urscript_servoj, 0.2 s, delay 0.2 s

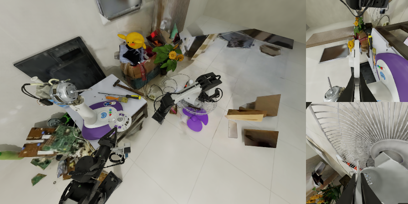R joints -124 159 93 -5 -31 51, -204 -768 -190, 27 -52 -81, -10 82 -56, 12. L joints -70 46 13 24 -2 100, 112 16 189, 37 -92 -16, 11 21 -97, 9. Camera -120 0 700, 29 -40 -87, -81 -58 0
servoj([-2.1641, 2.7727, 1.6274, -0.0858, -0.5427, 0.8881]) # right
rq_move(222) # right
servoj([-1.2301, 0.8112, 0.2311, 0.4173, -0.0402, 1.7408]) # left
rq_move(230) # left

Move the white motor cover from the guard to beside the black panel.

servoj([-2.1684, 2.5741, 1.5248, -0.1752, -0.5525, 0.8784]) # right
rq_move(255) # right
rq_move(255) # left
